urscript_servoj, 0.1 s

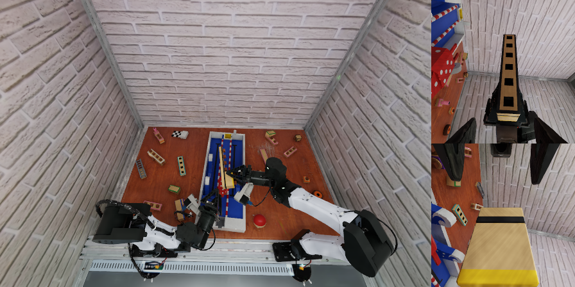R joints 30 72 37 22 -43 -106, 240 -7 242, 20 97 -16, -8 18 98, 31. L joints -89 81 14 83 -66 -84, 161 42 223, 92 -37 10, -3 19 98, 61. Camera -118 50 890, 63 1 -78, 2 -100 1
servoj([0.5197, 1.2552, 0.6488, 0.3858, -0.7550, -1.8539]) # right
rq_move(168) # right
servoj([-1.5549, 1.4100, 0.2471, 1.4543, -1.1556, -1.4719]) # left
rq_move(85) # left

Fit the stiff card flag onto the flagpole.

servoj([0.5195, 1.2607, 0.6477, 0.3267, -0.7929, -1.8358]) # right
rq_move(255) # right
servoj([-1.5459, 1.3771, 0.2233, 1.4454, -1.1228, -1.4503]) # left
rq_move(82) # left
